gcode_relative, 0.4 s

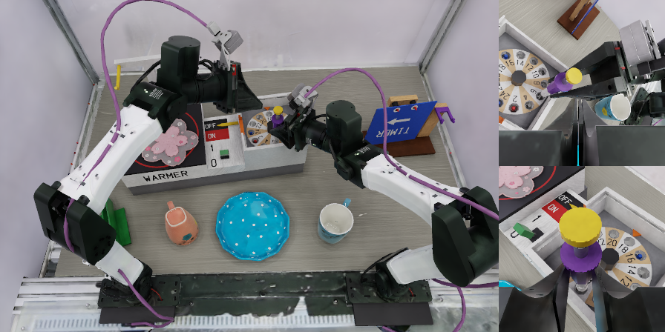R 347 -47 215, 61 76 -21, 78 -62 2, 20. L 333 6 332, 38 -85 -35, -71 -52 48, 0. Camera -193 7 938, 51 2 -86, -1 -100 -3

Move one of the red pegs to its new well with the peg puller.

T1 G91 G1 X0.0 Y-0.6 Z-5.7 A0.0 B0.0 C0.0 S0.0
T2 G91 G1 X4.5 Y-9.3 Z-8.2
